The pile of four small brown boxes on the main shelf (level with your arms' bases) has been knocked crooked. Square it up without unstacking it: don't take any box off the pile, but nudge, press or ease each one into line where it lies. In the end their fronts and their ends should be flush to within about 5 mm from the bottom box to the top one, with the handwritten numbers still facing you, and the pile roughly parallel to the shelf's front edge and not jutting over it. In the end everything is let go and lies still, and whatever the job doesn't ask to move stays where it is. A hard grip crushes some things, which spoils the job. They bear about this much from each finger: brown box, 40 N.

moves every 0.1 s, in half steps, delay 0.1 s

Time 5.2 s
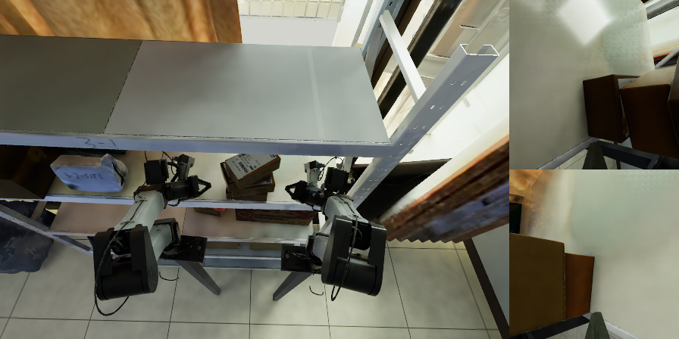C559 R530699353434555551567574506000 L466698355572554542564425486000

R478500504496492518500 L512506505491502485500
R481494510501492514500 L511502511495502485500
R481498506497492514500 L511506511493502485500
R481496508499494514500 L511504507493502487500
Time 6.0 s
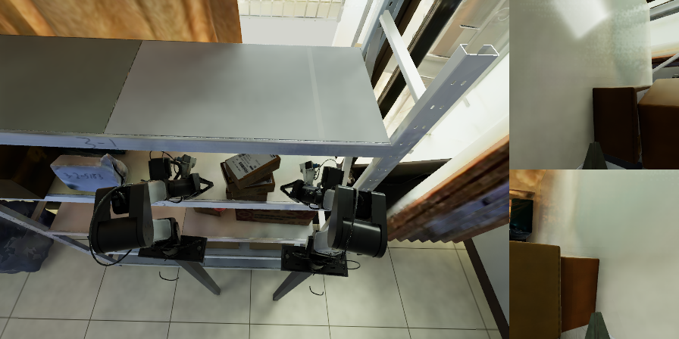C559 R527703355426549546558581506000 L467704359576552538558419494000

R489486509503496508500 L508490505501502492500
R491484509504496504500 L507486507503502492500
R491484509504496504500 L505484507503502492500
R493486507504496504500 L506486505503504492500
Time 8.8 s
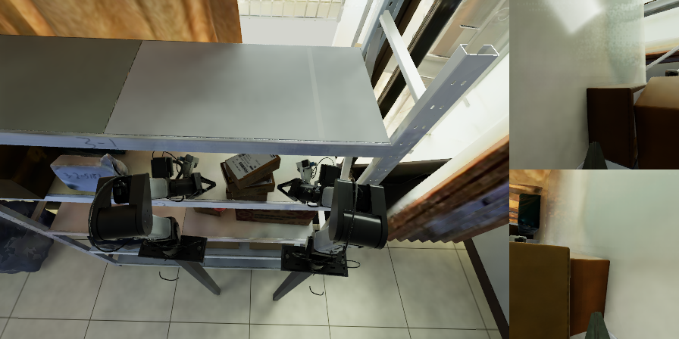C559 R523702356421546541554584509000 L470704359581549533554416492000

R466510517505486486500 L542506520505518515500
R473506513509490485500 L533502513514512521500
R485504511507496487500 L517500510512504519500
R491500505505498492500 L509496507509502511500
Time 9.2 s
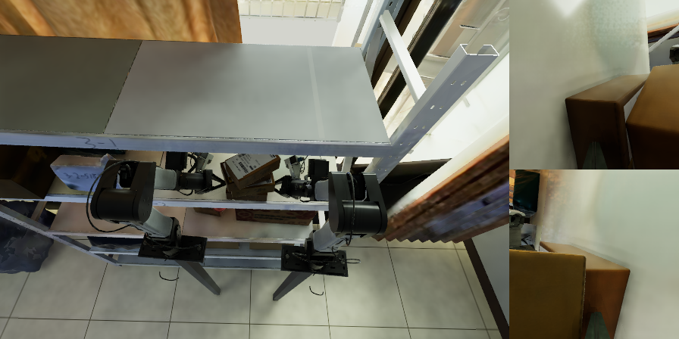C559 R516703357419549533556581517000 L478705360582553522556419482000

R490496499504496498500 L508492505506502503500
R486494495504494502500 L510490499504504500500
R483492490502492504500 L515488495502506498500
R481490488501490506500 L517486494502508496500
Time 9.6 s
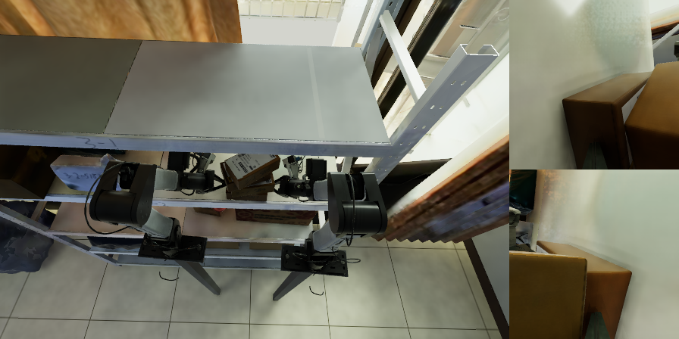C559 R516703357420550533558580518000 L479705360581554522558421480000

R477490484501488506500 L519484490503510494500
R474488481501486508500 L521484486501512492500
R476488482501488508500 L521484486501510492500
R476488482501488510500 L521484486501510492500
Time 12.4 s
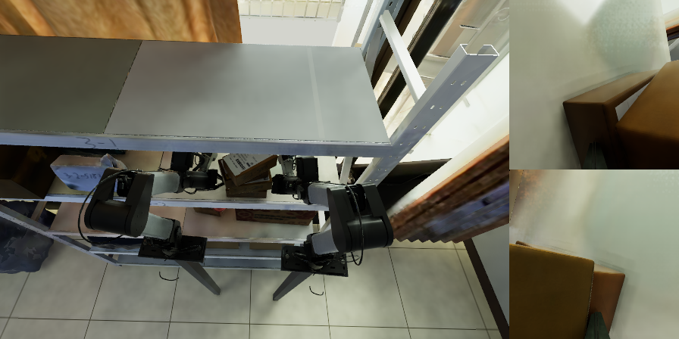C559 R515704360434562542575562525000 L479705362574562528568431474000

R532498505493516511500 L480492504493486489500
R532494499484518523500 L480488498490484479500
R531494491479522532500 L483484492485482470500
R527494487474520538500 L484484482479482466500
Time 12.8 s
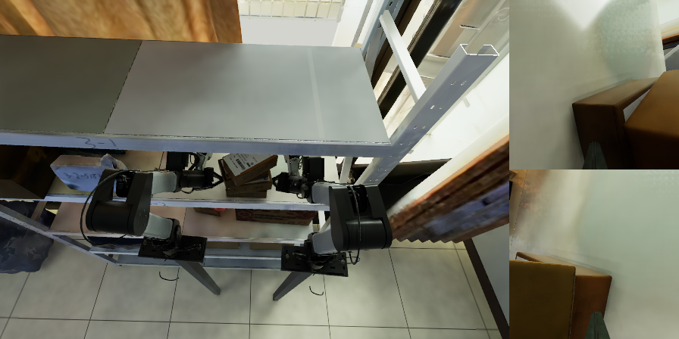C559 R519702362434559545572567517000 L476704364575558532565427480000

R516476496478516542500 L492472475480484460500
R507460507484512547500 L497460472484486456500
R501450510486508547500 L501452468482490452500
R501446510486506547500 L503452466477494448500
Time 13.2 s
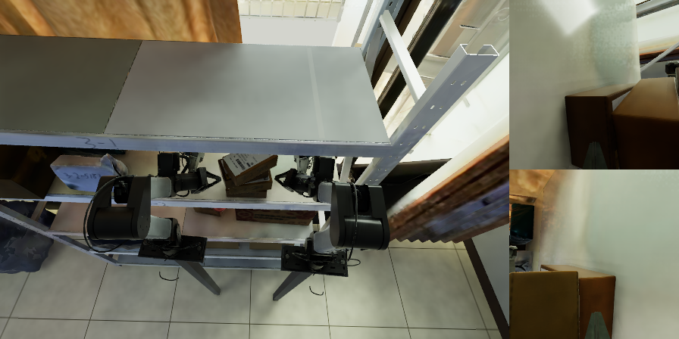C559 R522698363426549547558582505000 L474699362582545535551415491000

R493460507487500535500 L516464475478504460500
R484476504490494523500 L528474483479514472500
R478490504497494506500 L537488493492512497500
R475494506503496494500 L538492506507508515500
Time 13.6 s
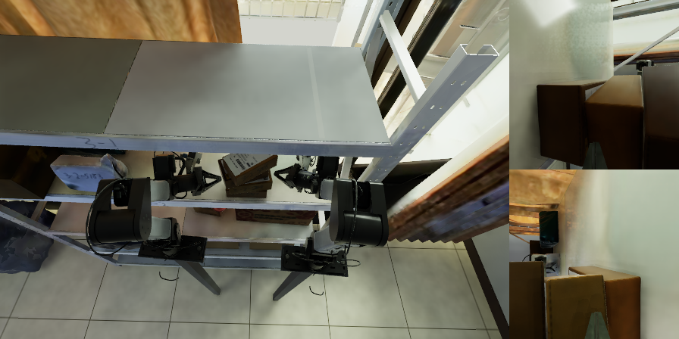C559 R521693364419539544543590499000 L476694359589532531535406497000

R481496506505498490500 L525494512512500517500
R489494505505500492500 L511492515511496513500
R492492501504500496500 L505494513505496507500
R488492495504496498500 L505492507504500502500
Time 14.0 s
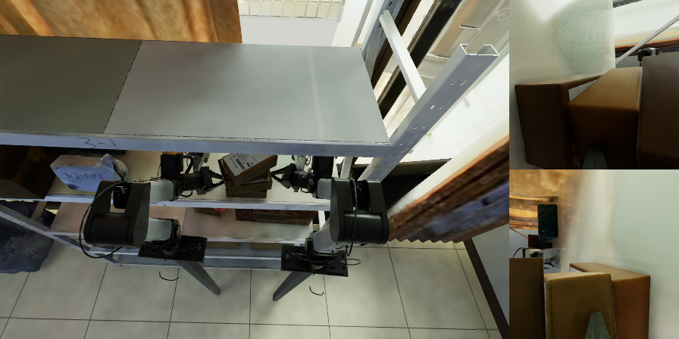C559 R517693364418541541545589500000 L480694359589536527539408492000

R487490491504494500500 L508490503
R483490486504492502500 L510490501504504500500
R480488482504490504500 L510488499504504498500
R478488480501488506500 L512486497504506496500
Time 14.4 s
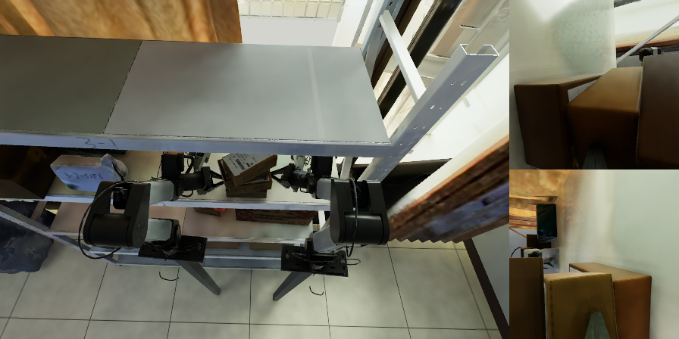C559 R517693364419541541545589501000 L481694359589536527540409492000

R478488480501488506500 L512486497504506496500
R480488480501488506500 L510488497504506496500
R480488480501488508500 L510488497504506498500
R480488480501488508500 L510488497502506498500
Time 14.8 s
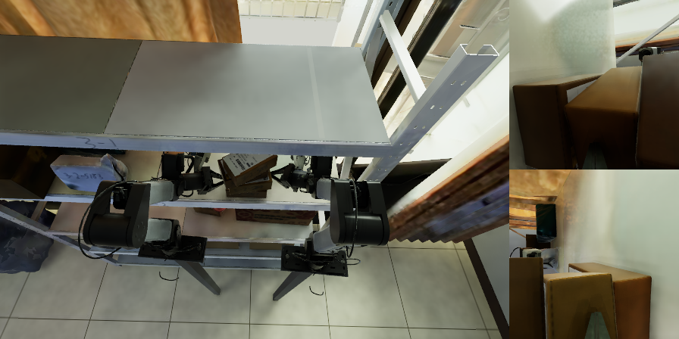C559 R517693364419541541546589501000 L481694359589536527540409491000

R478488480501488508500 L510488497504506496500
R480488480501488508500 L510486497504506496500
R480488480501488508500 L510488497504506496500
R480488480501488508500 L510488497504506496500
R472478473503482512500 L515474491507510493500
R467466467504478518500 L517460488511514487500
R469466465504476522500 L515462493513510491500
R469470463500476524500 L512468499514506497500
R470472461497476528500 L510474503516502502500
R471474463498476526500 L510478501512504501500
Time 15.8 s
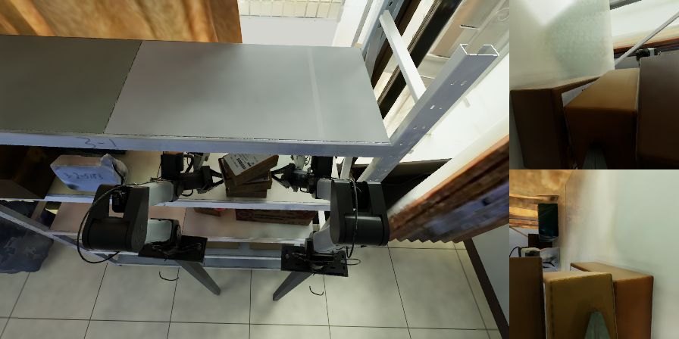C559 R517692363418540540544590502000 L481692359589536529540409488000

R470476459495474528500 L512480503514502503500
R470478459493474529500 L511482507515500507500
R472478461495476528500 L514480503514502505500
R471476463498476524500 L514478499510504501500
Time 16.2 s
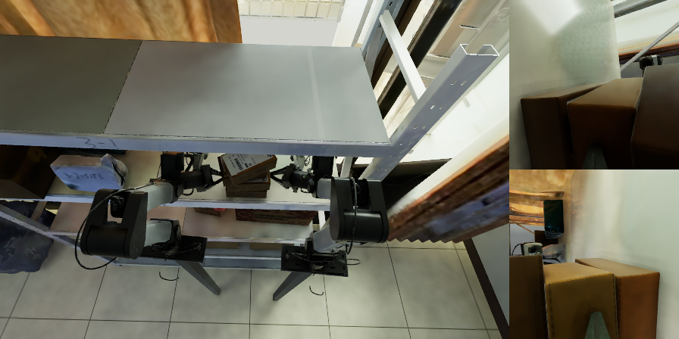C559 R516692362415537537540592501000 L480692361585539535546412487000

R473476465498478520500 L517478494508508497500
R475478467500480518500 L519478490507510495500
R477478472500482518500 L519478488507512493500
R476478474502482516500 L521476486505514492500
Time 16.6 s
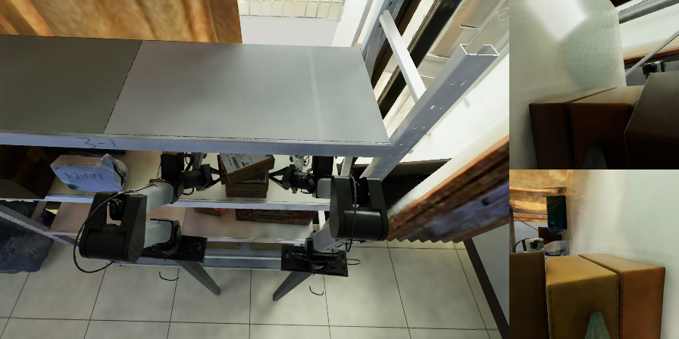C559 R516692361413535535537593500000 L479693363583541538549414487000

R478478474502482516500 L521476486505514492500
R478478474502482516500 L521476486505514492500
R478478474502482516500 L521476486505514490500
R478480474502484516500 L521474486507514491500
R478480474502484516500 L521476486505514490500
R478480474500484516500 L521476486505514490500
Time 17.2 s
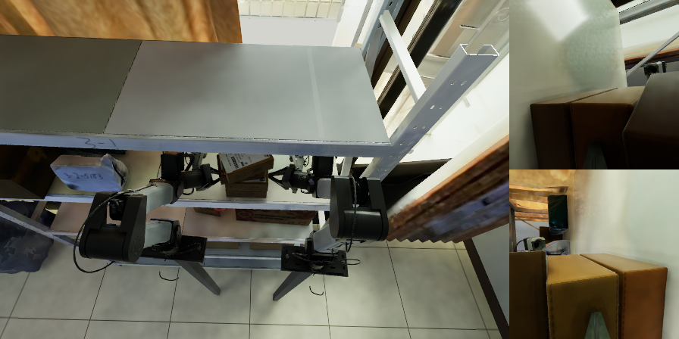C559 R516691361413534535537593501000 L479693363583542538549414487000

R479484472498484516500 L522476484505514490500
R479484472499484514500 L522476484505514490500
R501494486497496510500 L500486498503502494500
R526504500496508504500 L479494512500490498500
R528498499495512506500 L469490507491486489500
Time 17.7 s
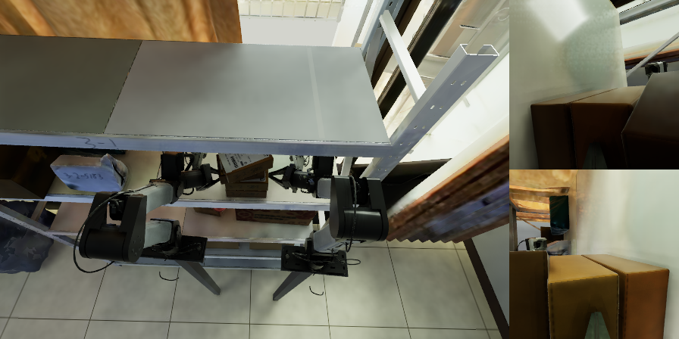C559 R516691361413533535536593501000 L479693363582541539549414487000

R524490496497512508500 L466486499484484480500
R521484492497512510500 L467482489478484474500
R519482488497514510500 L468484481475486469500
R515476489499516508500 L481474472477492468500
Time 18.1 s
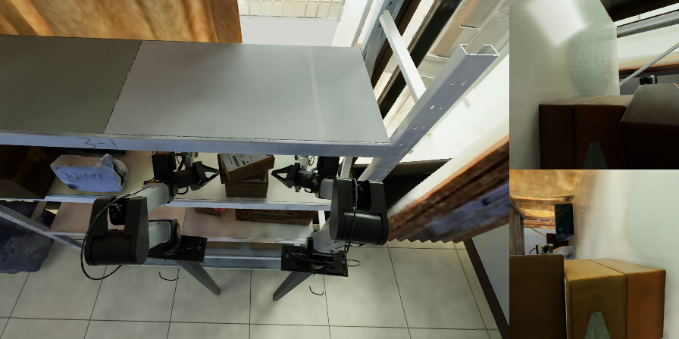C559 R519688362413530540532595499000 L472690364582536544541409498000

R511468495501518506500 L493462467483498466500
R508460499506520505500 L499450466495498471500
R508460499508522503500 L501452464500496476500
R490478503502514500500 L506464476498500482500
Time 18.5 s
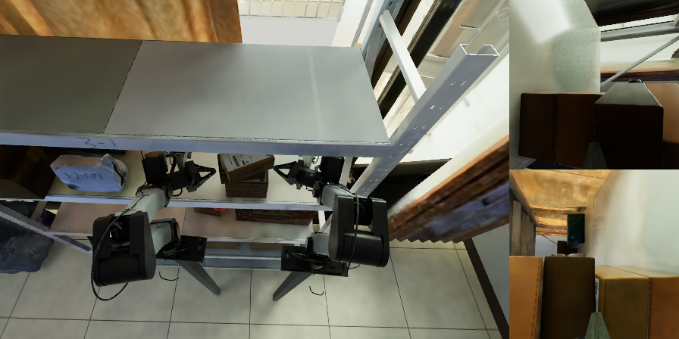C559 R520680363415524547529595505000 L471683361585526545529404499000

R469494509498504498500 L511478491493504487500
R475510508492502497500 L506492499491504491500
R477512508497506490500 L514496505498500502500
R475506508505508486500 L519494510505498509500
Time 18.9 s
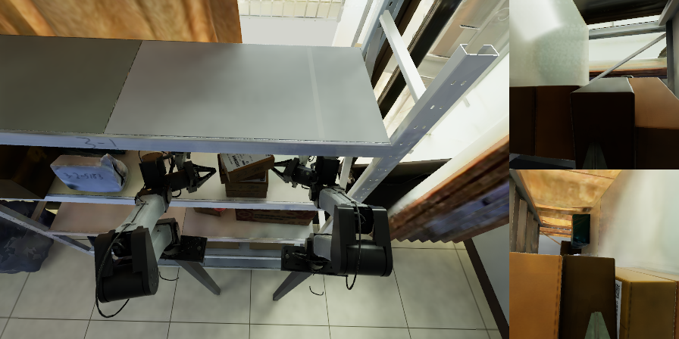C559 R515677363415523547529595506000 L472679359587521544524403499000

R477502508507508485500 L517496514507496513500
R487496505507506491500 L509496513505494509500
R488494499507502495500 L507494507504498504500
R485492493506496499500 L508492501
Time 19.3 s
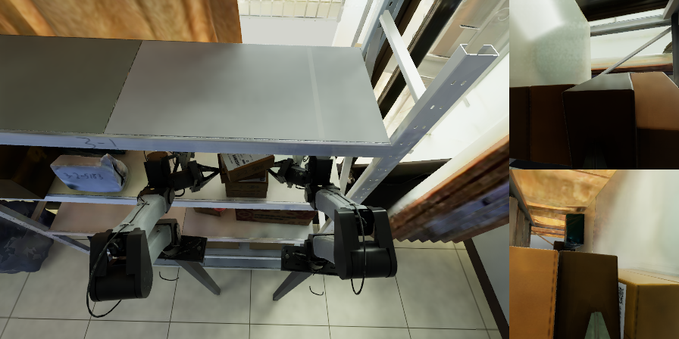C559 R512678363417527548535594507000 L475679359587523543527404497000

R481490486504492502500 L510492497502504500500
R478490480504488504500 L513490493502506500500
R474488475504484504500 L515492489502508498500
R471488471504480504500 L517490486502510498500
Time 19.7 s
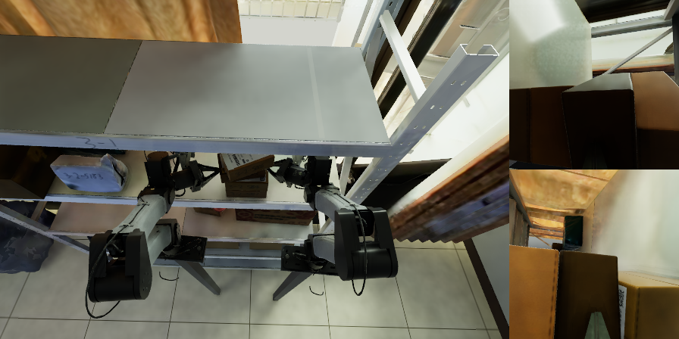C559 R512678363418528549536593507000 L475679360587524544528404497000

R471488471504480504500 L517490486502510498500
R471488471503480506500 L515490485502510498500
R471486471503480506500 L515490485502512496500
R471488471503480506500 L515490485502512496500
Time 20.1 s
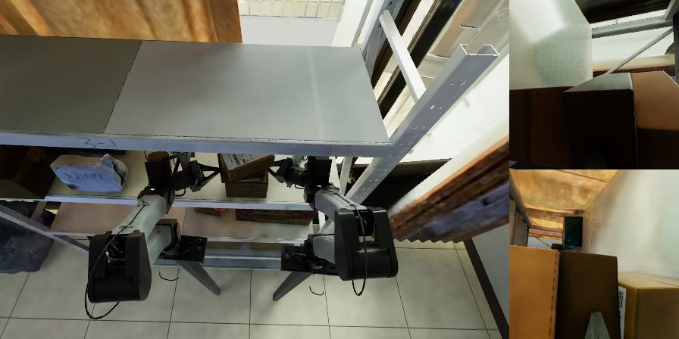C559 R512678363418528550536593507000 L475679360586524544528404497000

R471488471503480506500 L515490485502512496500
R471488469503480506500 L515490485502512496500
R471488469503480506500 L515490485502512496500
R471488469503480506500 L515490485502512496500
R471478467509474507500 L515484485506512497500
R469470463515470509500 L515478485510510497500
R474474455515468511500 L519480486510510499500
R481482448513466511500 L524482484510510501500
R486490438505466515500 L528486485510510503500
R486494432500466516500 L527486487510510503500
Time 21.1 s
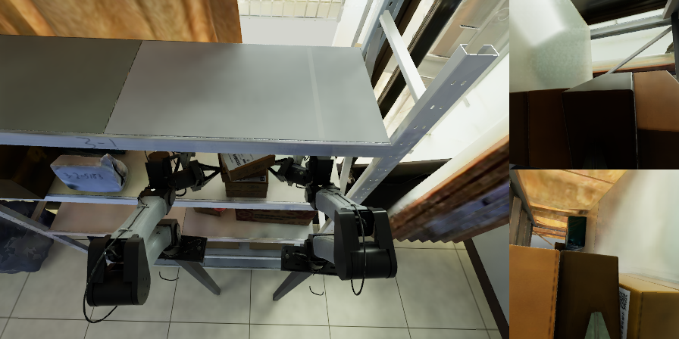C559 R512677363417525549535593511000 L476678360586524545530405493000

R482498432499466514500 L523488486508508503500
R482496434501468514500 L523488488508508503500
R482494436503468514500 L523488488510508503500
R484492436500470516500 L525488486508508503500
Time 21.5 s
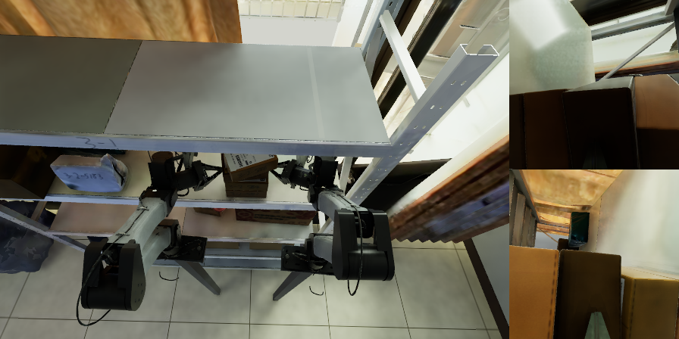C559 R515677361414523546531595511000 L478678360585526546534406491000

R480490440503470514500 L523486486508508501500
R482492440501472514500 L523486486508508501500
R484494440501472514500 L526486484508510501500
R481494444501474512500 L524486482506510501500
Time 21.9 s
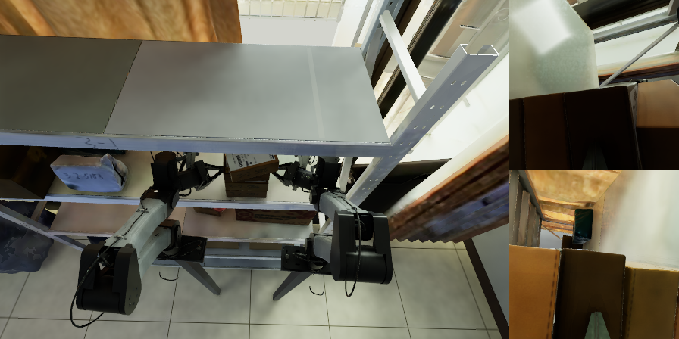C559 R516677359413520544528596510000 L479678360583528549538408489000

R479494448503474510500 L522486482504512498500
R478494454503476510500 L520486482504514496500
R480496456503478508500 L522486480503516494500
R480498458503480508500 L522484478503516494500
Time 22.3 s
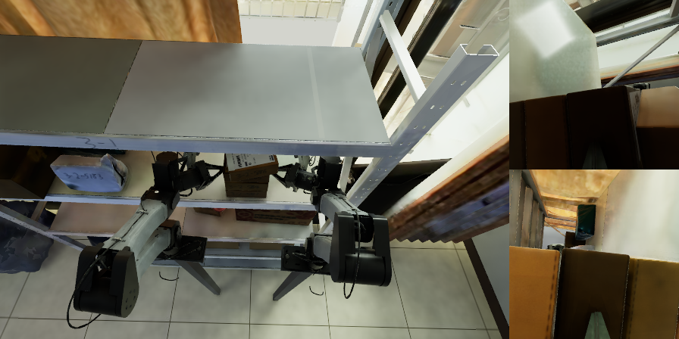C559 R516676357411519542526596511000 L479678361581529550539409489000

R482498460503480508500 L522484478505516494500
R481498462503480508500 L524484478503518494500
R481498464501482506500 L524486476503518494500
R483498464501482506500 L524484476503518494500
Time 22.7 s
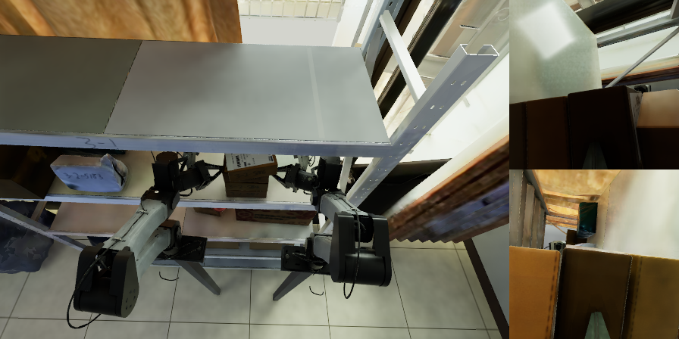C559 R515676356411518541525596511000 L478679361581529551540409489000

R483500466501484506500 L524482476505518494500
R483498466503484506500 L524482476503518494500
R483498468503484506500 L525484474503518494500
R485498468503484506500 L525484474503518492500
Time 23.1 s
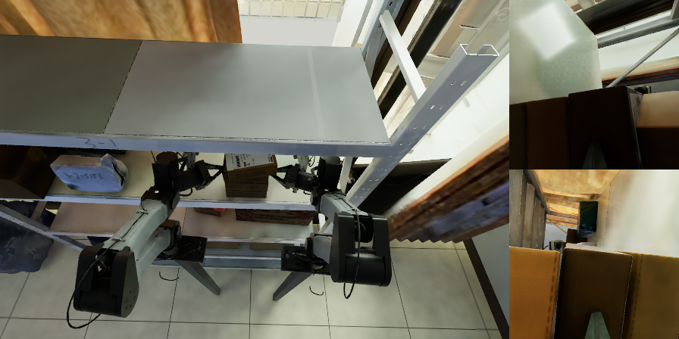C559 R515676356410518540525596511000 L478679361581529551540409489000

R485500468501484506500 L525484474503520492500
R485500468501484506500 L525484474503520494500
R485500468501484506500 L527484474503520494500
R483504470502484504500 L527484468503522492500
R482510474504486502500 L528484462503524492500
R482510474504486502500 L528484462503524492500
R482510474502486502500 L528484462503524492500
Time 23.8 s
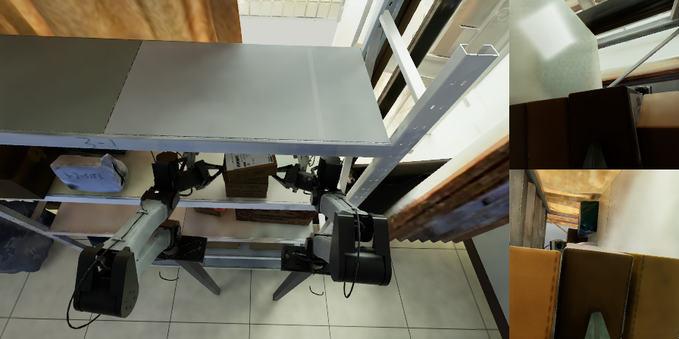C559 R515676356410518540524596513000 L478678361580529552540409489000

R483510472502486502500 L527486464501524492500
R483510472502486502500 L527486464501524492500
R483508472502486504500 L527486464503524492500
R483508472502486504500 L527486464503524492500
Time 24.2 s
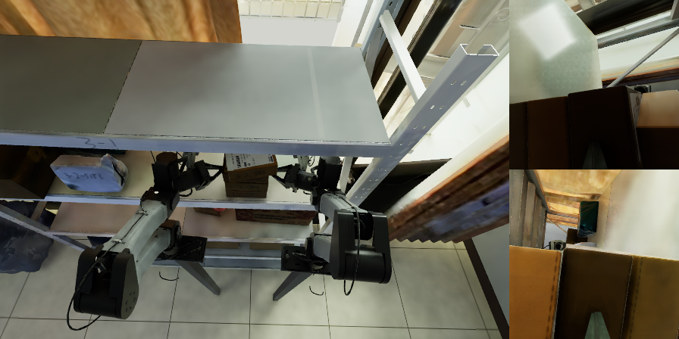C559 R515676357410518540525596513000 L478678361580529552540409489000

R483508470500486504500 L527486464503524492500
R483508468498486504500 L527486466501524492500
R483508468498486504500 L527486466501524492500
R503512486496498502500 L505492486500510496500
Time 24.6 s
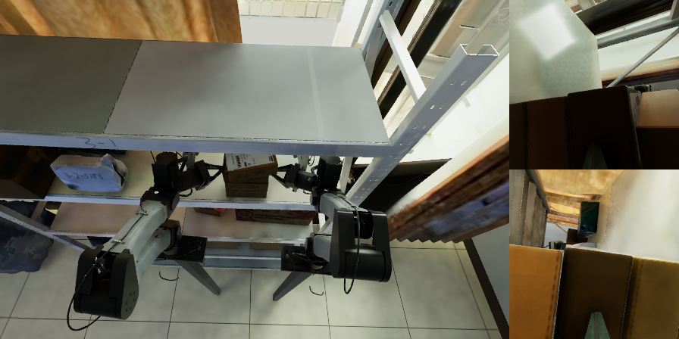C559 R515676357410517540525596514000 L478678361580529552540409489000

R524514504496510500500 L484498504500494498500
R536506503498518502500 L480494500493496489500
R542502502500524502500 L482492494488500481500
R543498496500530504500 L485490487480504474500
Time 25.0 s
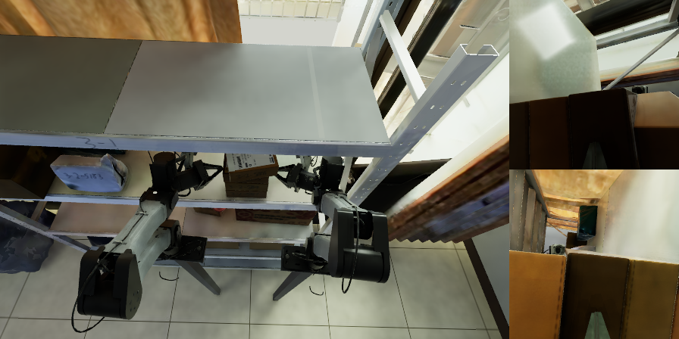C559 R518676358412517544525596512000 L476678361581528552538408490000

R545500494497532506500 L488490481477506470500
R532496503495526512500 L493480469477510466500
R517490510493520515500 L498472460479512464500
R509486513490516517500 L500468454485512466500
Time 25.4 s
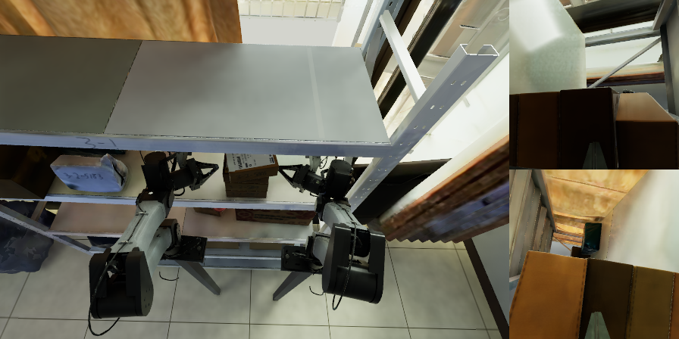C559 R523671358416511554523596517000 L474674359585519549524403496000

R509490513488516519500 L500462454491510469500
R505502511487512515500 L521480464488520477500
R497516506481508512500 L540496476483532484500
R486524499483504506500 L549510495479522492500
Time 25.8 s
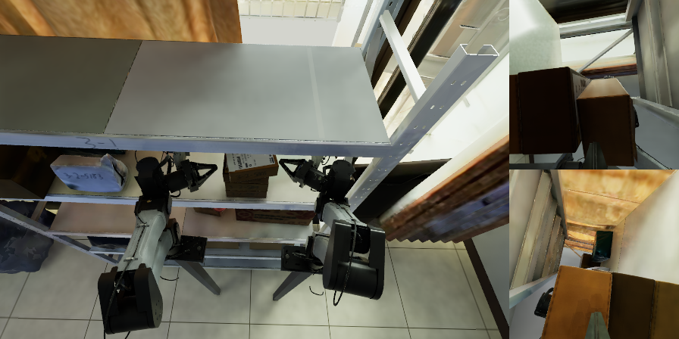C559 R523666360417504556516598516000 L477665354592505539510401491000

R480520496490504503500 L544510504482508496500
R484518497494506501500 L529496513494494499500
R489516493496502502500 L515496515496490500500
R489516489496498500500 L507498515496490500500
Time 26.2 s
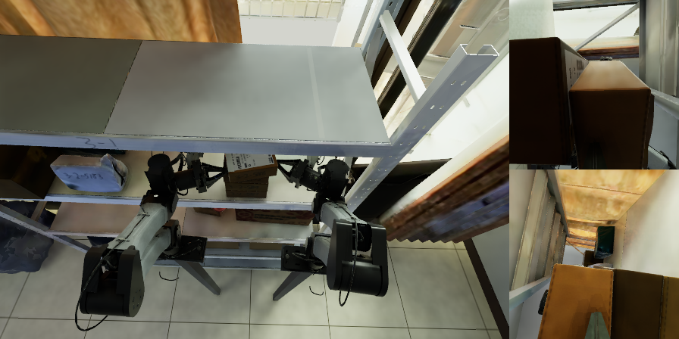C559 R520666360416504555514598514000 L483667352595506530508400496000

R484516482496494500500 L505498509498494500500
R480514478496490500500 L506498505
R478512474498486500500 L506500503500498500500
R475510469498482500500 L508498501500500500500
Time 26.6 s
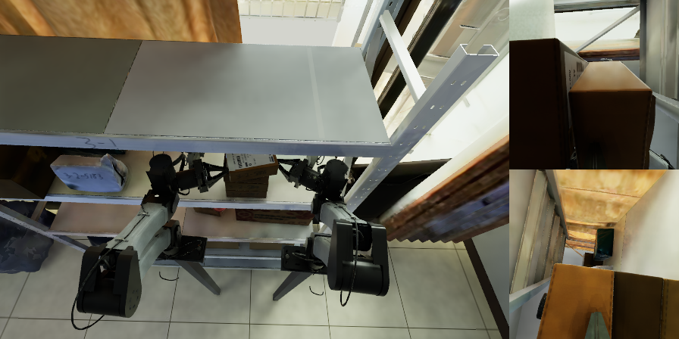C559 R519666360417505556515598514000 L484667352595506531508400497000

R471508465500480500500 L508500499
R471508467500480500500 L506500499
R471508465500480500500 L506500499
R471508465500480500500 L506498499
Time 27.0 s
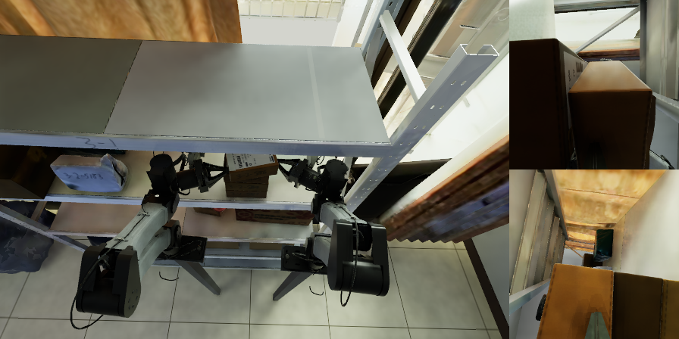C559 R520667360417505556515598513000 L484667352595507531508400497000

R471508465500478500500 L506498499
R471508463500478500500 L506498497
R471508463500478500500 L506498499
R471506463500478500500 L506498499
R471506463500478502500 L506498499
R470506461502478500500 L504498496504504498500
R470506461500478500500 L503498494508508497500
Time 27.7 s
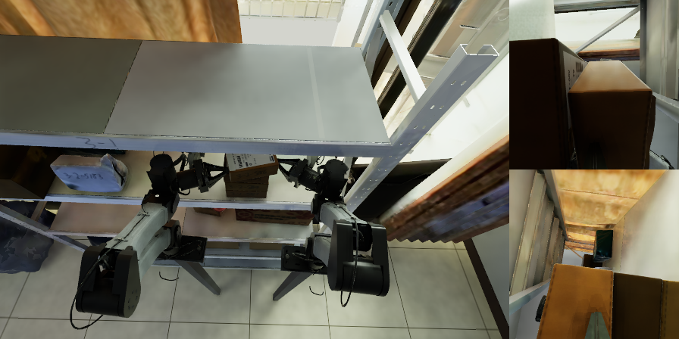C559 R520667361418505557515598513000 L484666352595506531508400496000

R468506461500478500500 L498502498506506497500
R466504459502476500500 L496512502
R464504460502476500500 L491514509496498500500
R464504460502476500500 L490512517498494500500
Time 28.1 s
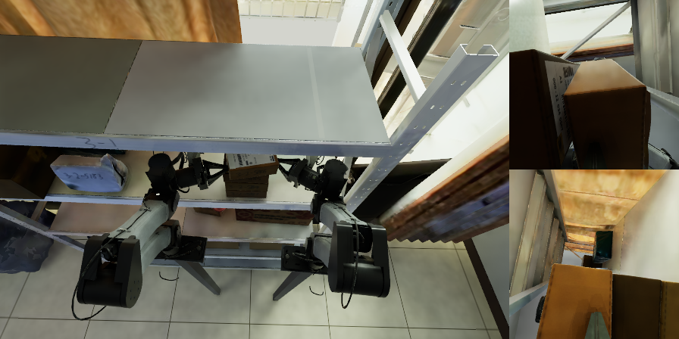C559 R519667361418505557515598513000 L483665353596503529506401489000

R464504460502476500500 L493508515500494500500
R466504461502476500500 L493506513500494500500
R466504461502476500500 L493502513500494500500
R465504463502476500500 L495498516502492500500
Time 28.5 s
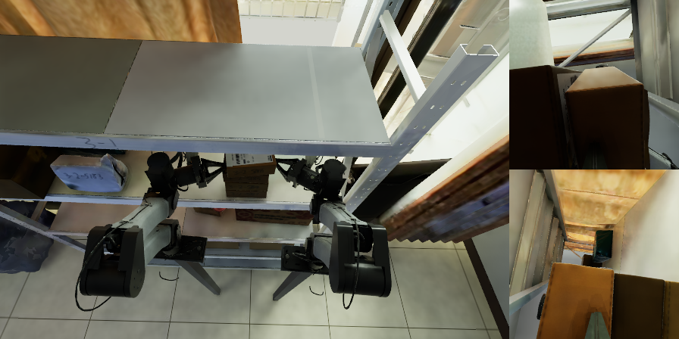C559 R518667361418505557515598513000 L482666356595503532507401489000

R467504463502478500500 L497498514502494500500
R465504465502478500500 L497494516504492498500
R465504465502478500500 L494492518504492498500
R465504463502478500500 L497494514500494500500
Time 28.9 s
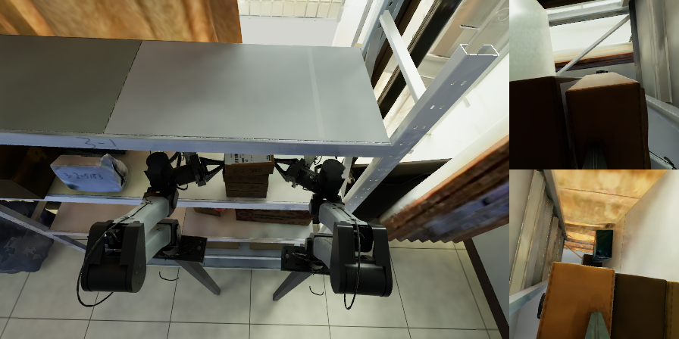C559 R517667361418505557516598514000 L481665358593502536507401487000

R469504463502478500500 L499496508
R469504463502478500500 L502494504
R471504463502478500500 L504492502
R471504463502478500500 L504490502
